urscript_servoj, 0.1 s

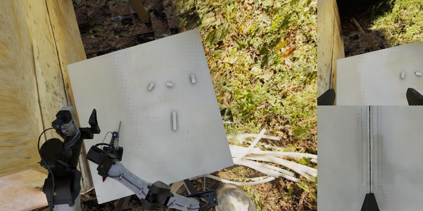R joints 50 146 131 -65 11 69, 367 158 32, 26 1 -97, -33 -94 -9, 2. L joints -7 109 132 -48 4 2, 525 161 423, 89 -17 -42, -19 -98 -1, 92. Camera 396 -93 1056, 15 -3 -99, -20 -98 0
servoj([0.8762, 2.5533, 2.2940, -1.1356, 0.1974, 1.2068]) # right
rq_move(251) # right
servoj([-0.1140, 1.9070, 2.3076, -0.8355, 0.0669, 0.0408]) # left
rq_move(0) # left

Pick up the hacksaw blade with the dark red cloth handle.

servoj([0.6988, 2.4457, 2.2937, -1.2292, 0.0473, 0.9997]) # right
rq_move(255) # right
servoj([-0.1231, 1.8650, 2.1115, -0.6400, 0.0831, 0.1803]) # left
